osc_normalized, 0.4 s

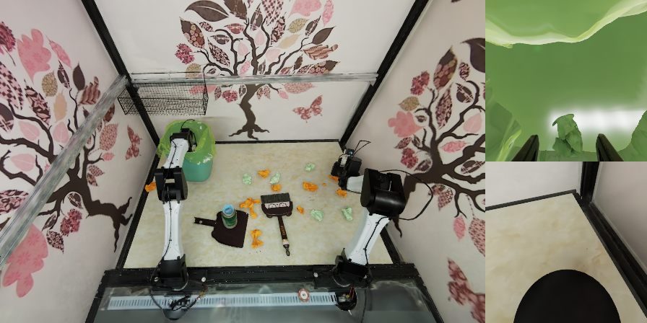R 508 -463 59, 83 -26 -50, -30 -95 0, 37. L 522 322 50, 10 -1 -100, -7 -100 0, 50. Camera -125 56 888, 63 0 -77, -2 -100 -1

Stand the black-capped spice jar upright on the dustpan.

[-0.014, 0.009, 0.157, 0.001, 0.021, 0.003, 0.43, 0.049, -0.004, 0.254, -0.006, -0.175, 0.000, -0.10]
